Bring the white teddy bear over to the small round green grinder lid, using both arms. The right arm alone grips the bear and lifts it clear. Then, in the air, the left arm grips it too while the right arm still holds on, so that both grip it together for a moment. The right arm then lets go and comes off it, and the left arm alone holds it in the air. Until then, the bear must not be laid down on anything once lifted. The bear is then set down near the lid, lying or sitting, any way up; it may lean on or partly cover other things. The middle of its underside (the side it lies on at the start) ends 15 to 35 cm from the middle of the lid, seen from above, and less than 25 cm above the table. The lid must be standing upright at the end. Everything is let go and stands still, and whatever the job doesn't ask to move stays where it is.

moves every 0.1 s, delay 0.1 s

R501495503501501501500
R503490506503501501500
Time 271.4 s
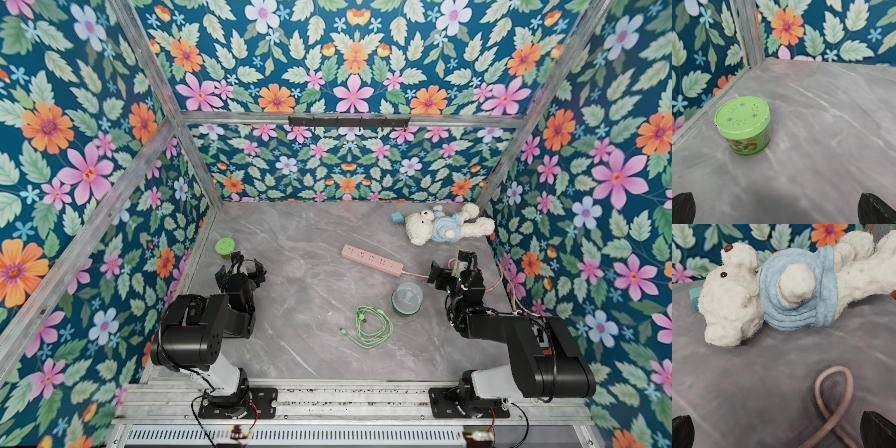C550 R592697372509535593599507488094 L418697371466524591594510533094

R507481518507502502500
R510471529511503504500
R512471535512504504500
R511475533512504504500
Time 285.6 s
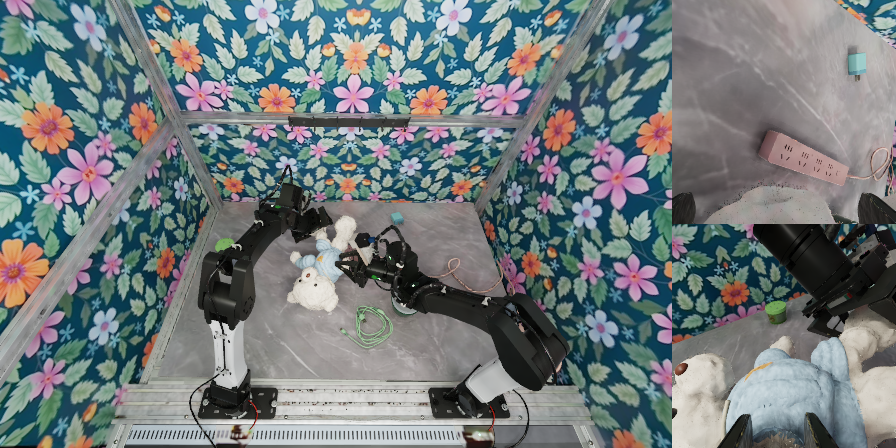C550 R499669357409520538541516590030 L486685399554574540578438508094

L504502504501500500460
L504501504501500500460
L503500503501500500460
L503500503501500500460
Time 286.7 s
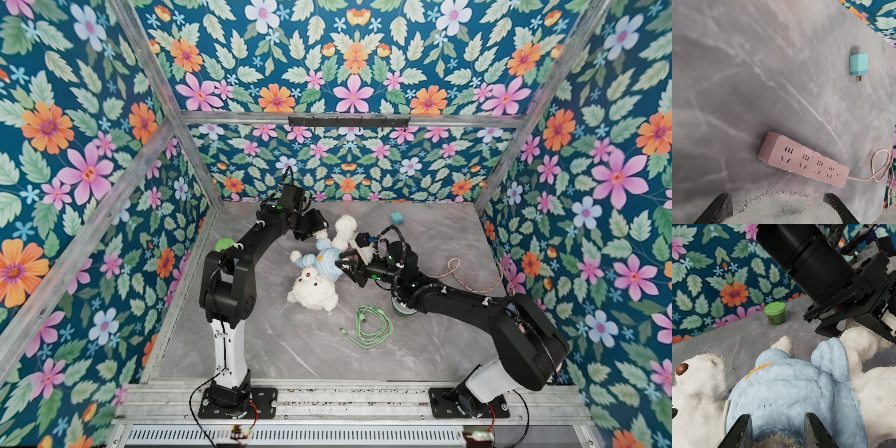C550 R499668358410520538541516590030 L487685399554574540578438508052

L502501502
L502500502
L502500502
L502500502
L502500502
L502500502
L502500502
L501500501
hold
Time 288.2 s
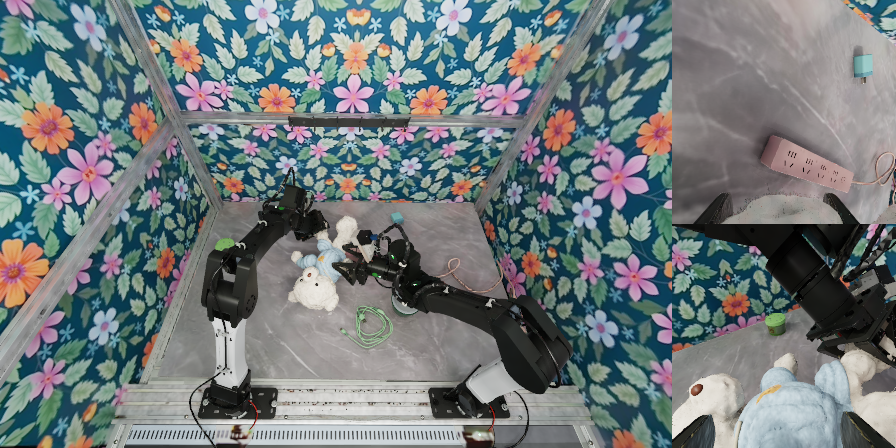C550 R499663358409515539541513590077 L487687400553574541579439508052

R500520500494500496511 L500494500
R500521500494500496500 L500495500
R501521500495500496500 L500494500
R501522500494501496500 L501494500
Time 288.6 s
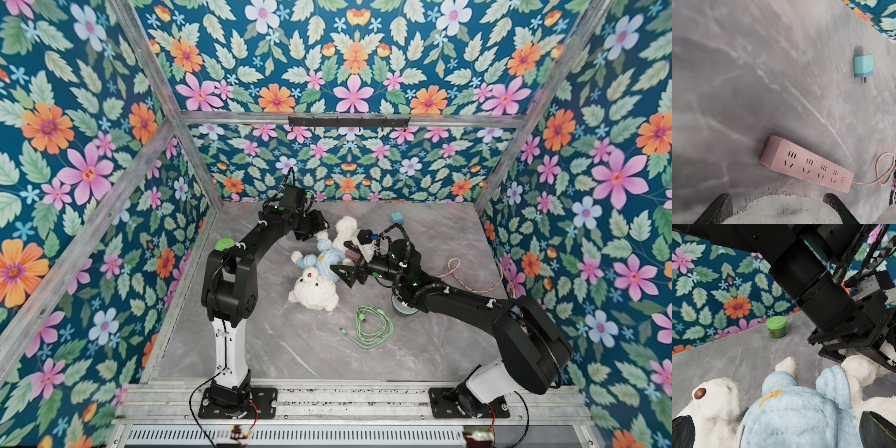C550 R499663358409514538540513591093 L487687400553575541579439508052

R508521497494501495500 L501495500
R515520494494501495500 L500495500
R528519488494501495500 L501494500
R539523484492501494500 L501495500
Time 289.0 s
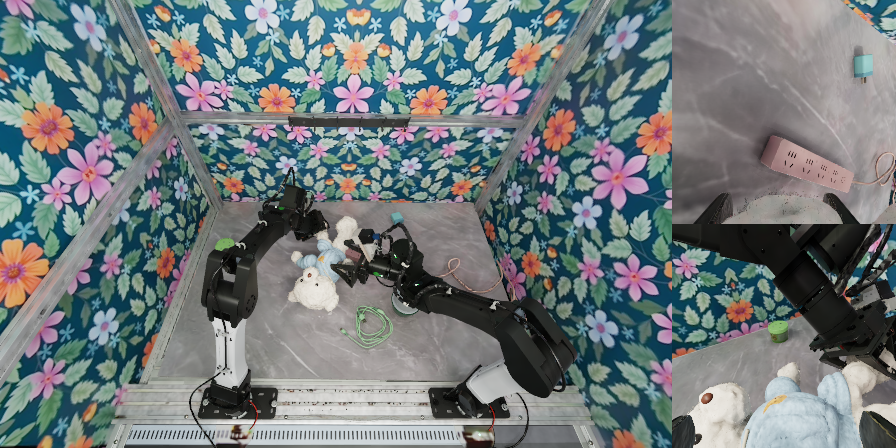C550 R500659356408511538539512591093 L487687400553575541579439508052

R536530486491501493500 L500494500
R535531485490500492500 L495494501500499499490
R535533482489499492500 L489495502500498499490
R537534482488499492500 L484495503500497500490
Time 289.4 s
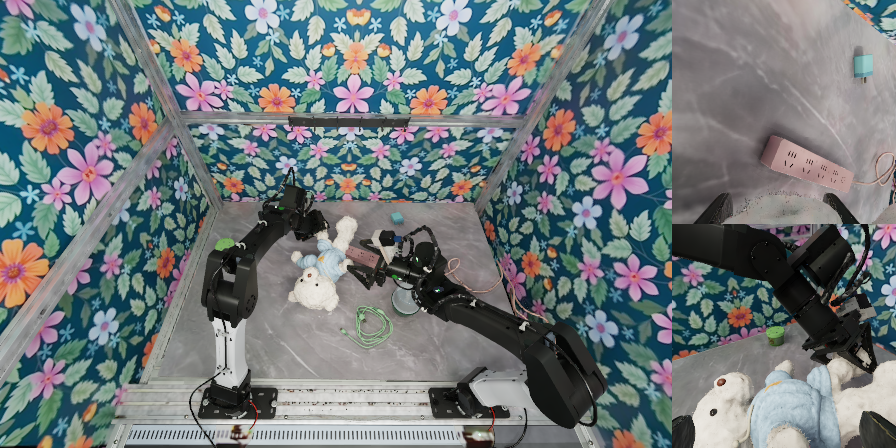C550 R512655353409509540540510591093 L487687400553575541579439508052

R539530481488499492500 L472496505500494500490
R538529480487498492500 L460497507500491501490
R537531480486498492500 L453498507499490501490
R537532479485498493500 L451499506500489501490
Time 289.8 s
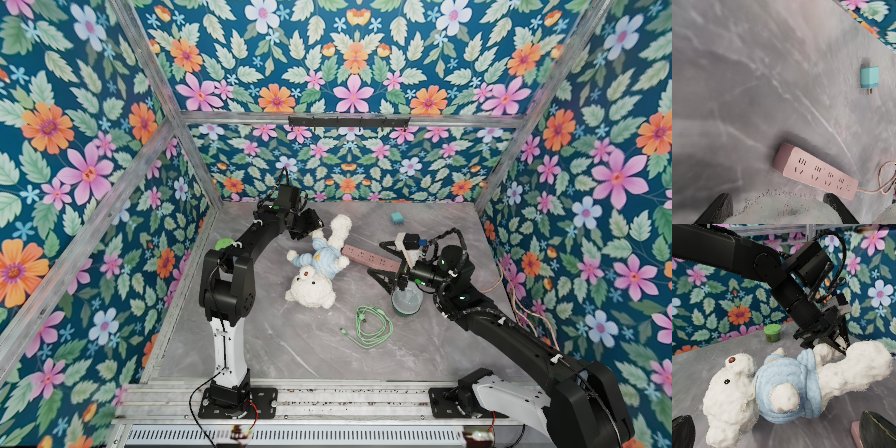C550 R525650348409508541542507591093 L480688402550575543579440513052

R536533479484498493500 L452498505500489501490
R536533480484498494500 L453499503500490501490
R528533482484497495500 L454499505502490501490
R521534485483496496500 L455502505502489501490
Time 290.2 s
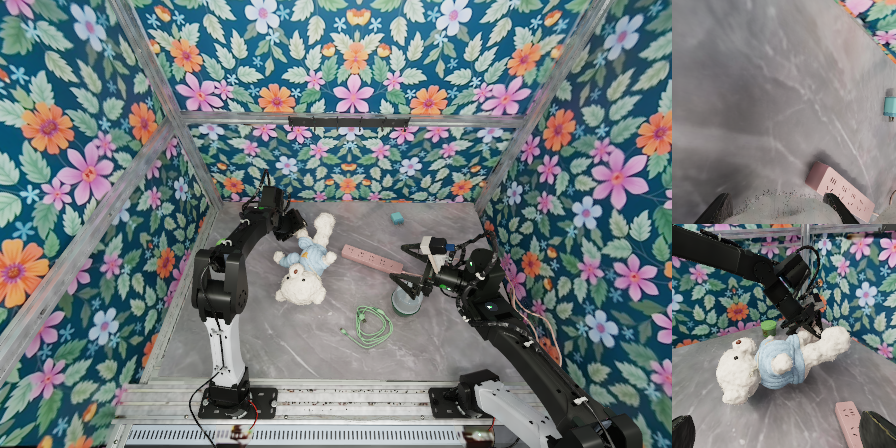C550 R537647343410509542543505590093 L465692405543577547578442524052

R515534487483496496500 L458506505502489501490
R510532492484497497500 L464513504502490501490
R504528494486498498500 L469520505503491501490
R501525497487499498500 L476521503502493500490
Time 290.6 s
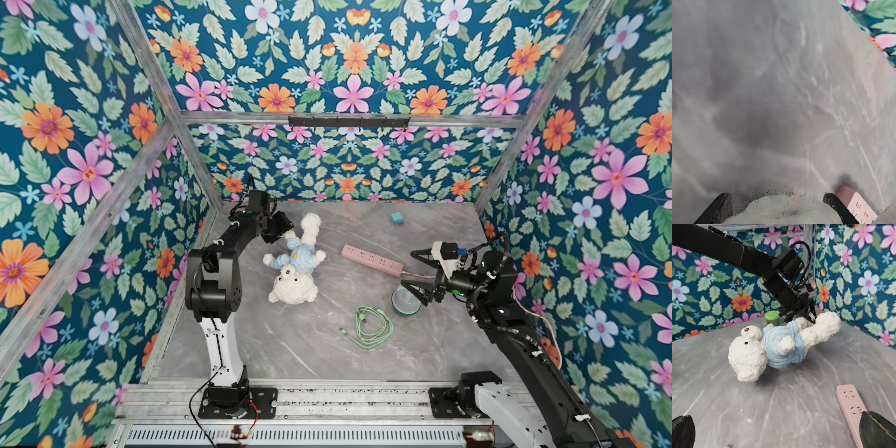C550 R542649340409513540541507591093 L453697406536578551577444532052

R501524499488500499500 L484525503502495500490
R501523500488500499500 L489528504502496499490
R501522501488500499500 L493526502501497499490
R501523502488500499500 L494521501
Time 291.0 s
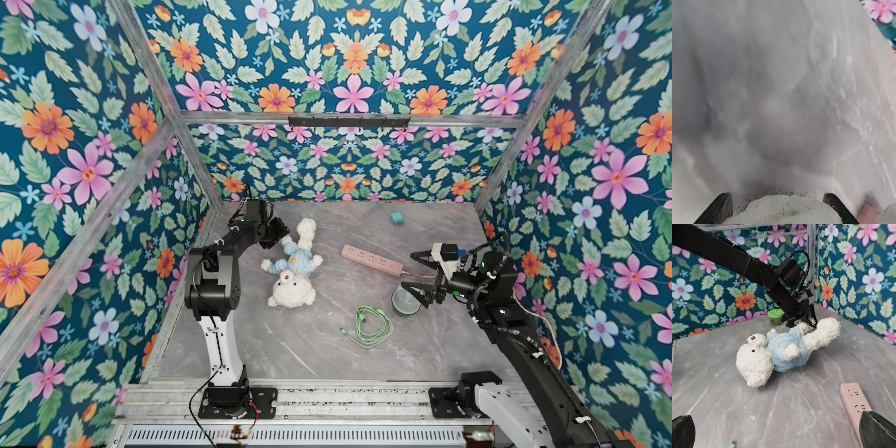C550 R542649339409513539540508591093 L450706407533578553576445534052

R501523502488500499500 L494513501
R501523502488501498500 L494516499
R502523502488501498500 L494519498
R502523503488501498500 L493520498
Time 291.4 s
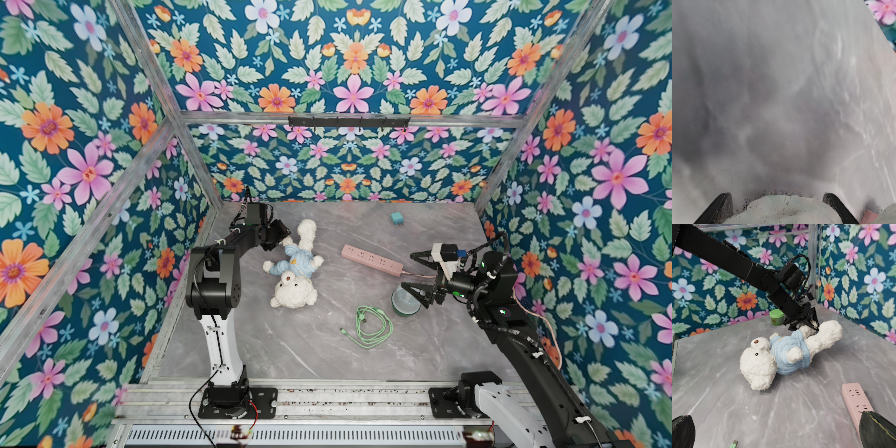C550 R542649339409513538540508591093 L450707407534576555574442534052

R502522503489501499500 L493519497498499501540
R502522503489501499500 L493518497498499501540
R502522503489501499500 L493518496498499502535
R502522503489501499500 L494512495498500501505
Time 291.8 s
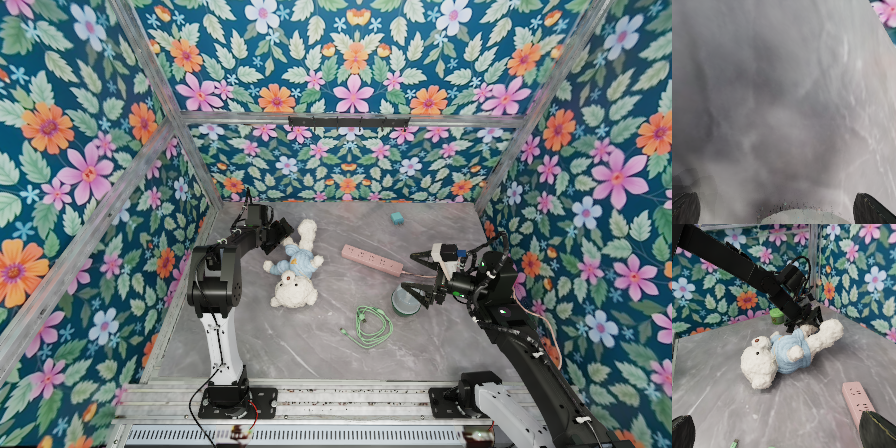C550 R542649339409514538540508591093 L450710408534576555574443534090

R502522503489501499500 L494506496
R502522503489501499500 L494506496
R501521503489501499500 L494506496
R501518501491501499500 L494506496
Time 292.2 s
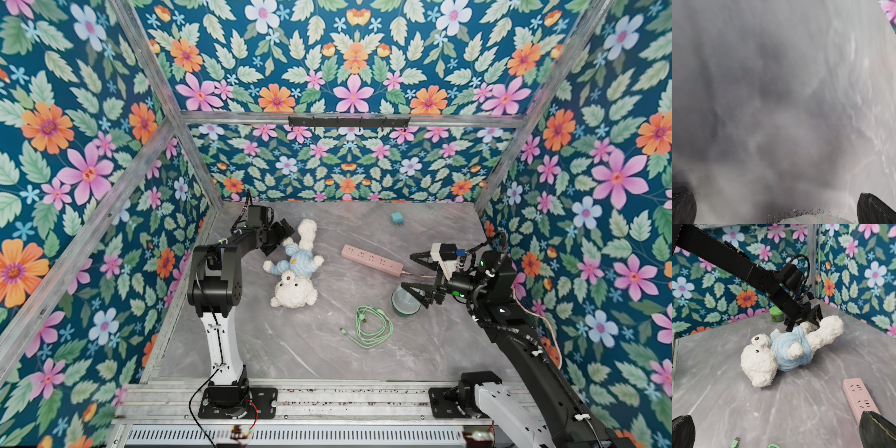C550 R542651339409515538540511591093 L450711408533577555574443535093

R500513500494500499500 L492501492
R500510499496500499500 L490496488
R501509500497501499500 L485484480
R500508500 L480473472
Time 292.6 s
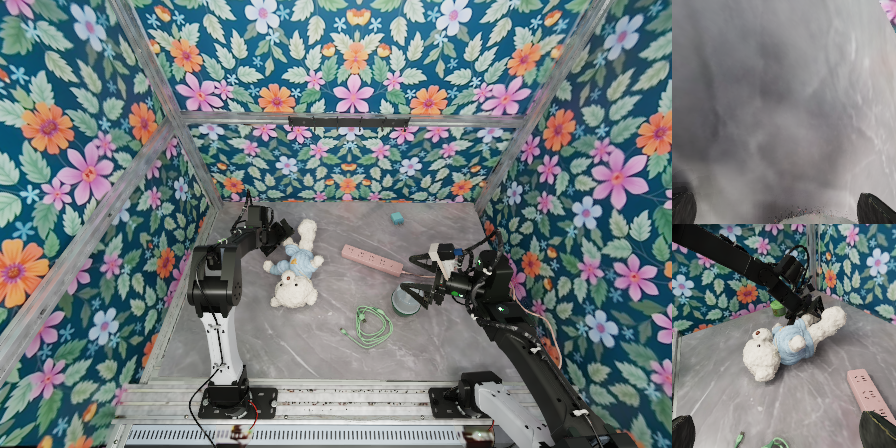C550 R542653339409517537540515590093 L450711408533577555574443535093

R500507500 L482471474
R500507500 L484462475
R500507500 L487461473
R500507500 L488466471
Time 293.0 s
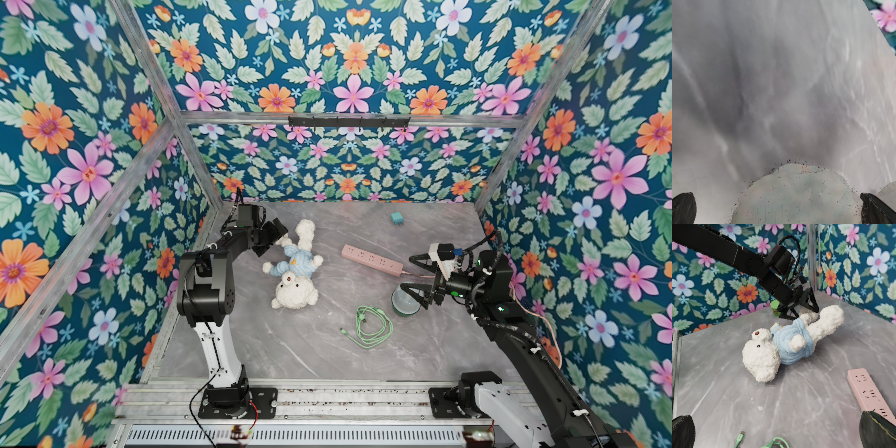C550 R542653339409517537540515590093 L444703402532577556574443536093

R500507500 L488466472
R501507500 L490469475
R501506500 L492473477
R500504500 L493473480
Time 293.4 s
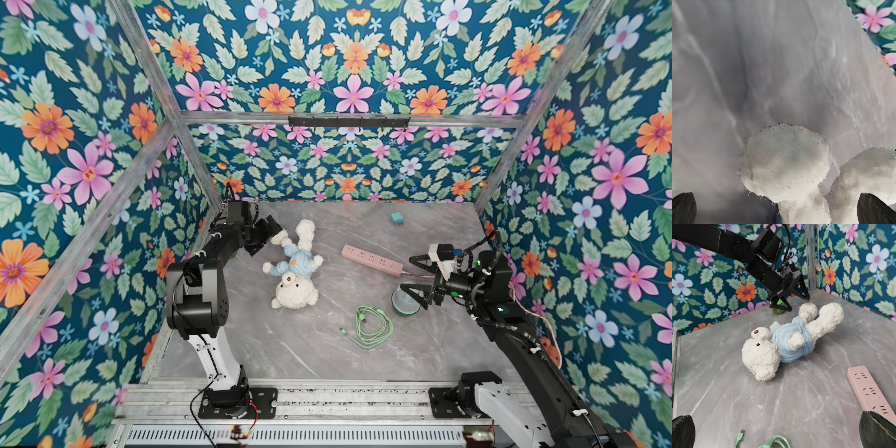C550 R543654339409518538541516590093 L441695398532577556574443536093

R500502500 L494473484
L495474488
L496475490
L496476491
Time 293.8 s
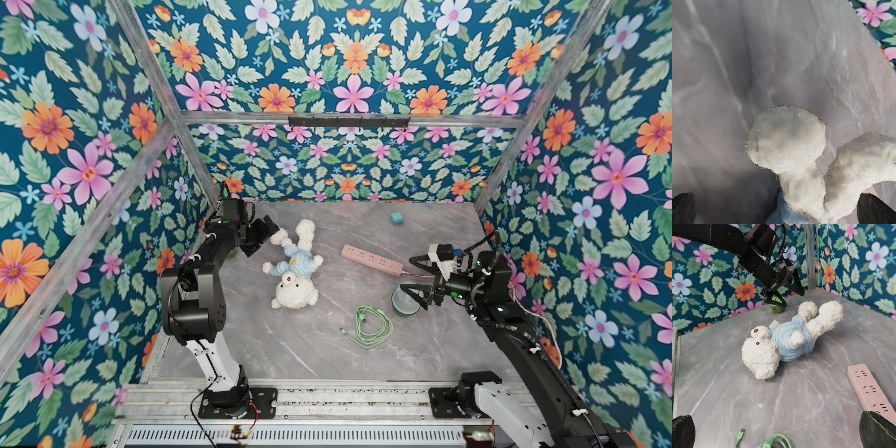C550 R543654339409519538541516590093 L440691394532578553574444537093

L496476491
L495475492
L495474492
L495475492
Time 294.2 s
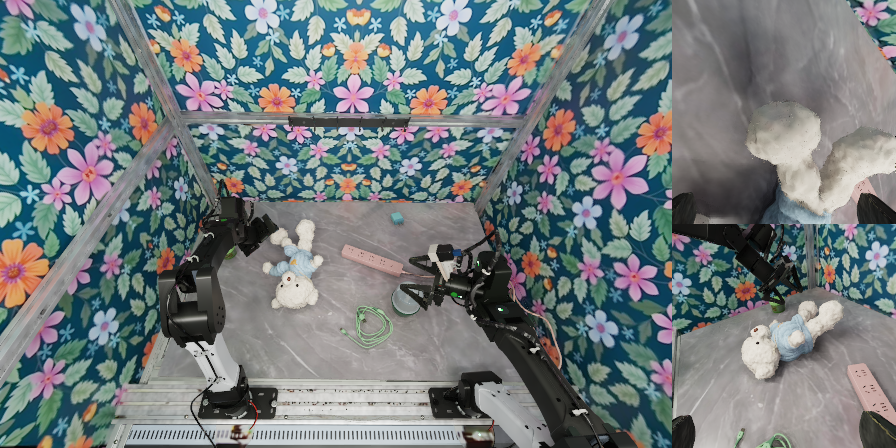C550 R543655339409519538541517590093 L440689393532579553574444537093

L496478492
L497481493
L497483494
L497483494
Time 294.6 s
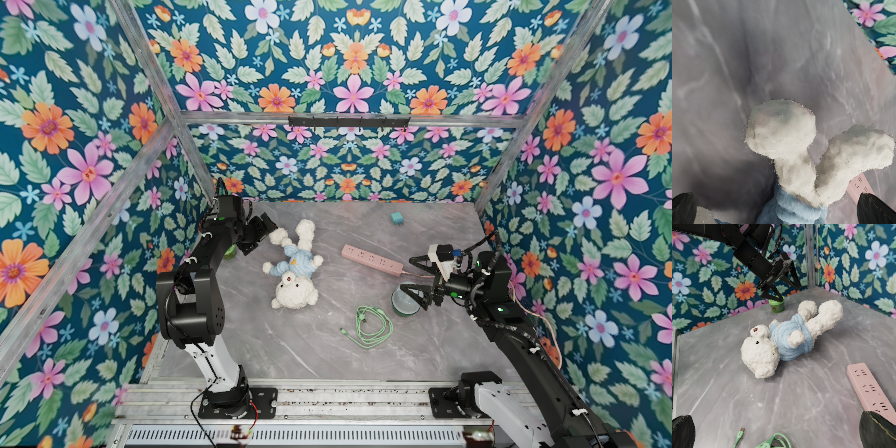C550 R543655339409519538541516590093 L439687392532579553574444537093

L497483495503501500500
L497483495503501500500
L497483495503501500500
L497483495503501500500
L497483495503501500500
L497483495503501500500
L498485496
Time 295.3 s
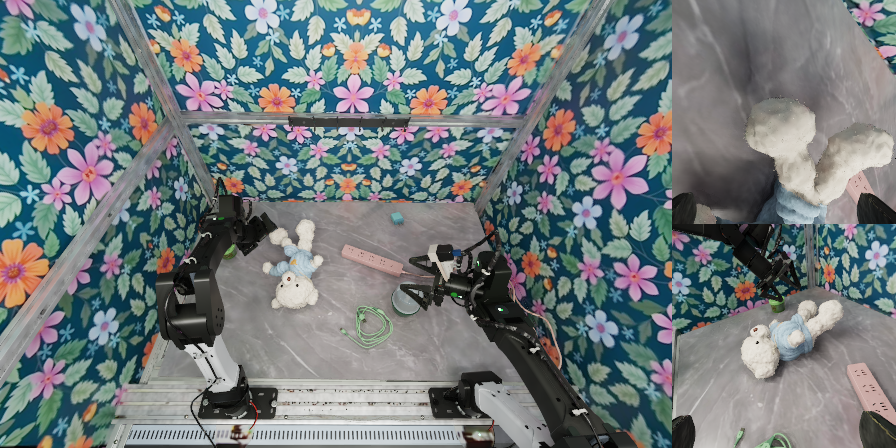C550 R543655339409519538541516590093 L439686392532578553574444537093

L499491498
L500498499
L500502499
L500503499
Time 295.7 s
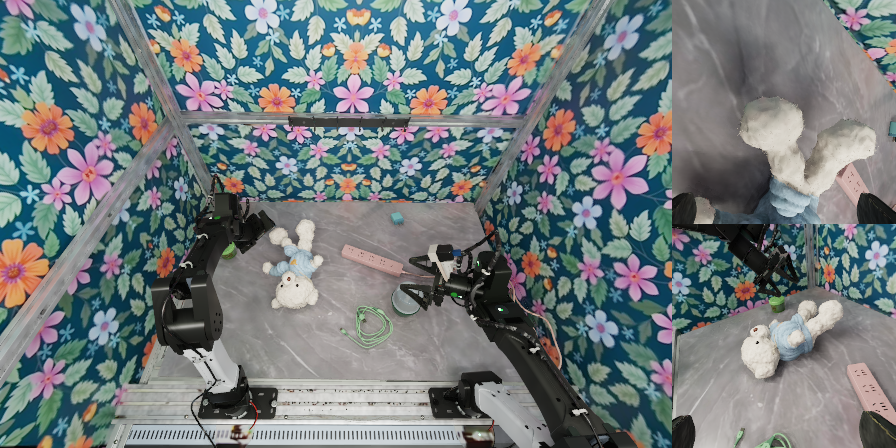C550 R543655339409519538541516590093 L439682391533577555575443535093

L500503500
L500503500
L499503500
L500503500
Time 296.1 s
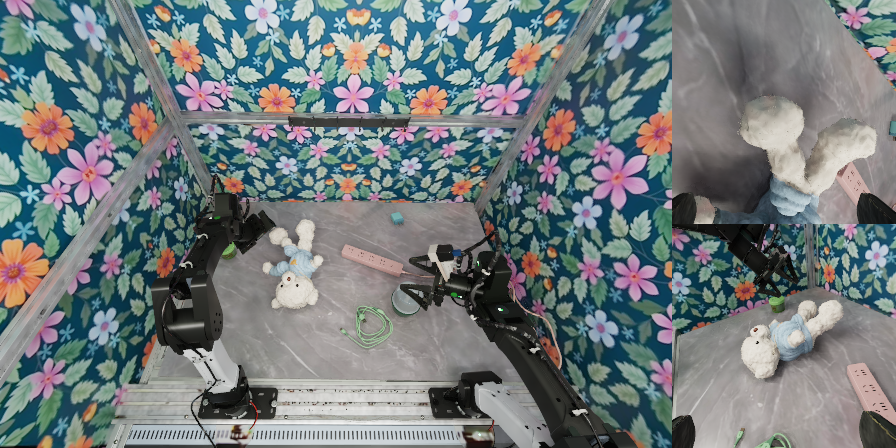C550 R543655339409519538541516590093 L439682391533577555575443535093

L500502500
L500502500
L499502500
L499502500
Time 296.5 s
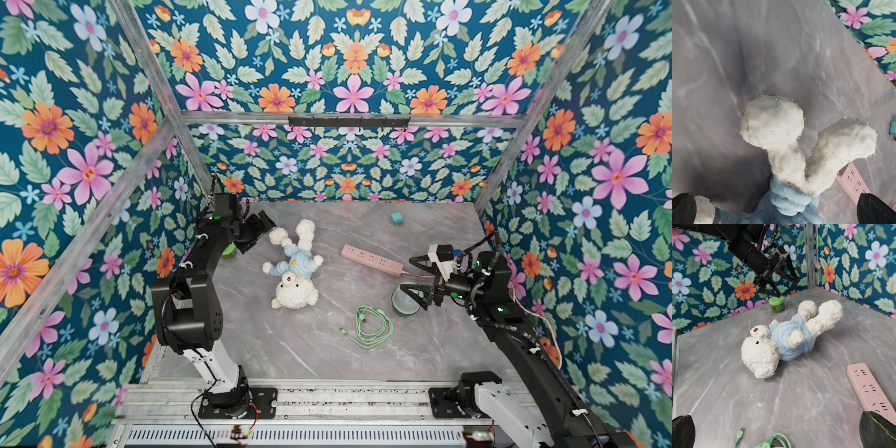C550 R543655339409519538541516590093 L439682391533577555575443535093

L500502500
L500502500
L500502500
L500502500
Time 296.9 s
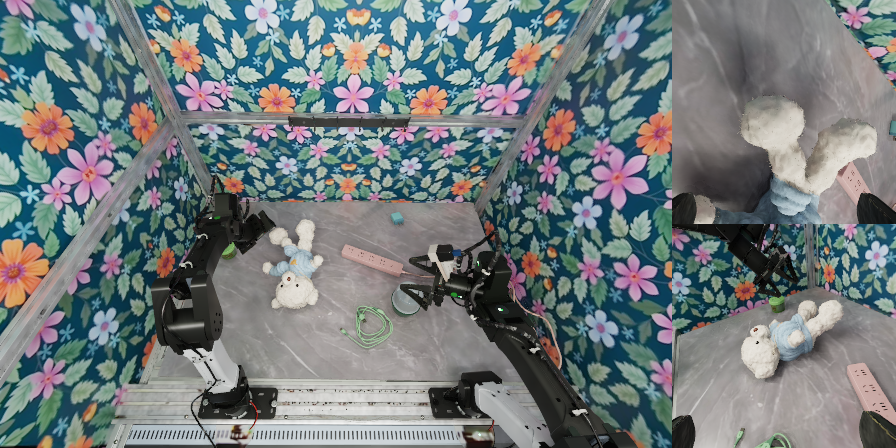C550 R543655339409519538541516590093 L439682391533577554575443535093

L500502500
L500502500
L500502500
L500502500
L500502500
L500502500
L500502500
L500502500
done
